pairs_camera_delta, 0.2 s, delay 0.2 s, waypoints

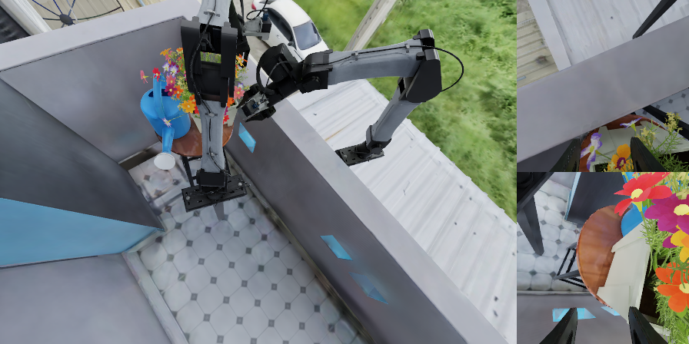R -47 -193 623, -78 32 54, -53 -80 -29, 48. L -56 -375 634, 21 28 94, 27 90 -33, 47. Camera 672, 15 -34 -93

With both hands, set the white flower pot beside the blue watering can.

R: position x=+32 y=+24 z=-21 rotation rx=+16.7 ry=+0.7 rz=-9.1 grip=+1 | L: position x=+41 y=+13 z=-9 rotation rx=+1.3 ry=-14.1 rz=+0.9 grip=+1
